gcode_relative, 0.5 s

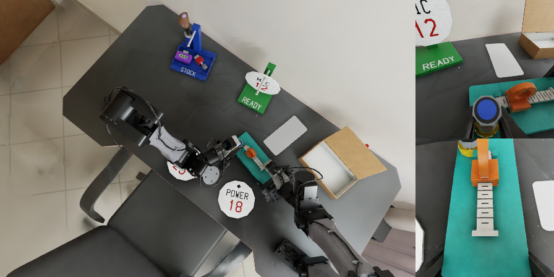R 167 -130 19, 15 65 -74, 97 -22 0, 82. L 176 24 55, 87 -36 -32, -37 -93 4, 28. Camera -6 7 952, 15 12 -98, 63 -78 0

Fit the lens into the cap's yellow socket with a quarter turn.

T1 G91 G1 X0.5 Y0.6 Z0.1 A0.0 B0.0 C0.0 S65.4
T2 G91 G1 X-4.0 Y4.2 Z-3.1 A2.6 B-1.6 C-23.6 S11.3
